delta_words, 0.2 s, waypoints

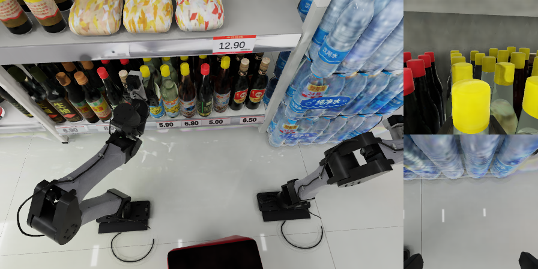R 593 699 311, -4 89 46, 100 2 5, 92. L -182 571 520, 13 -19 97, 99 0 -13, 31. Camera 787, 0 88 47, 100 0 0

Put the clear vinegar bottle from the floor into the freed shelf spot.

R right 0 L down 4 tipnear 1 close 31
